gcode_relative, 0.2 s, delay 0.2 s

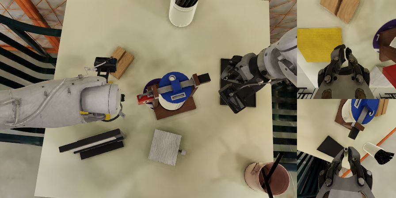R 468 -233 198, 8 38 -92, 64 69 34, 11. L 421 114 42, 26 0 -96, 2 -100 0, 0. Camera 215 -20 915, 23 2 -97, 7 -100 0

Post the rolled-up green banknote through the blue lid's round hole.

T1 G91 G1 X-2.2 Y20.0 Z17.0 A5.5 B4.5 C-4.1 S0.0
